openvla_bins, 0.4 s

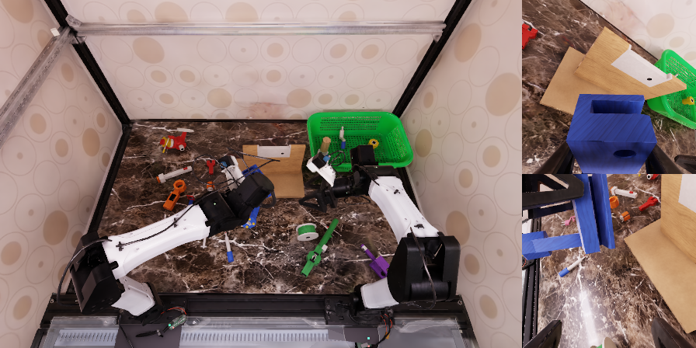R 136 56 822, -85 18 50, 33 -55 77, 74. L -26 24 804, 15 -37 92, 83 -45 -32, 56. Camera 912, 0 -53 -85

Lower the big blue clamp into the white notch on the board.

170 130 112 153 152 163 210 129 108 121 141 93 165 40
